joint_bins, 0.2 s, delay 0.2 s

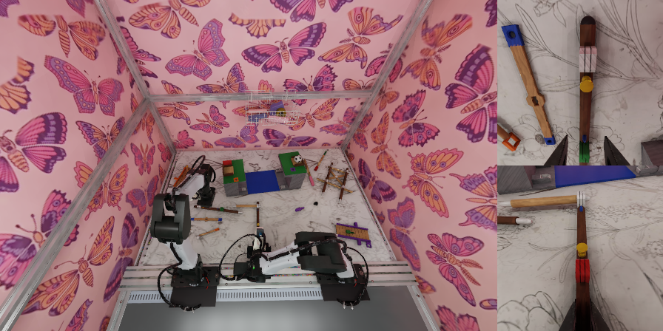R joints 90 121 65 -35 61 94, 150 34 18, 87 -2 -49, -4 -100 -4, 12. L joints -5 102 70 -58 0 -86, 311 275 57, 0 -1 -100, 99 -17 0, 32. Camera -121 73 886, 64 0 -77, -2 -100 -1

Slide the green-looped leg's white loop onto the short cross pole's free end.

128 128 128 128 128 128 0 129 131 120 139 128 129 91
